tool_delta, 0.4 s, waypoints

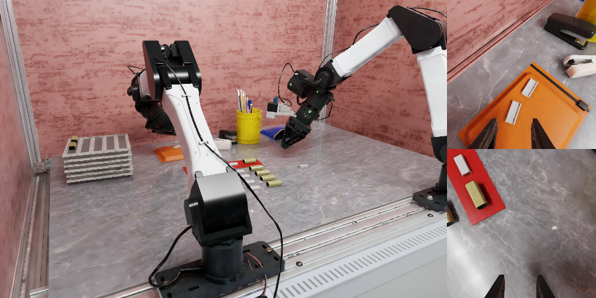R 195 309 960, -50 86 8, 20 2 98, 34. L -161 288 1012, 30 64 71, 92 1 -40, 37. Camera 360, 0 32 95, 100 0 0

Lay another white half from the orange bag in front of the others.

R497634479488514515501 L489504539499499501501
